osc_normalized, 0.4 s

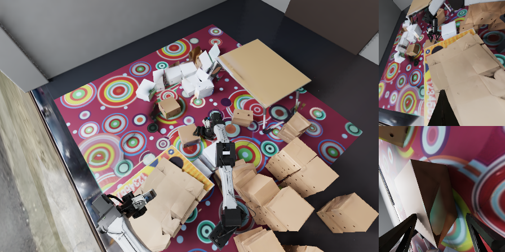R 474 -475 54, 53 31 -79, -56 -58 -60, 91. L 347 37 369, 12 -75 -65, -91 17 -37, 0. Camera 85 36 1260, 35 -37 -86, -72 -69 0

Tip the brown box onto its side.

[-0.130, -0.172, -0.001, 0.000, -0.009, -0.121, -0.95, 0.000, 0.000, 0.000, 0.000, 0.000, 0.000, 1.00]
